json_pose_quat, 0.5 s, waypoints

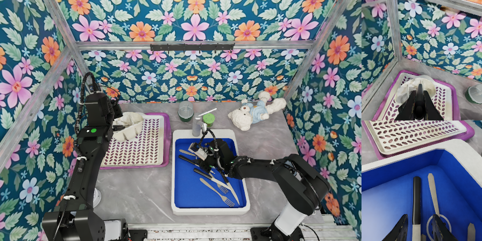R 322 -3 64, 44 64 -63, 87 -49 11, 33. L 430 355 334, 90 20 -37, 27 -95 14, 10. Camera -109 70 892, 63 0 -78, -1 -100 -1
{"right": {"position": [0.322, -0.003, 0.064], "rotation": [0.173, -0.767, -0.475, -0.395], "gripper": 0.033}, "left": {"position": [0.430, 0.355, 0.334], "rotation": [0.019, -0.815, -0.154, -0.559], "gripper": 0.010}}

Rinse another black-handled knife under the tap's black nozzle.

{"right": {"position": [0.322, 0.000, 0.038], "rotation": [0.180, -0.761, -0.480, -0.397], "gripper": 0.034}, "left": {"position": [0.448, 0.358, 0.254], "rotation": [0.008, -0.852, -0.151, -0.501], "gripper": 0.000}}
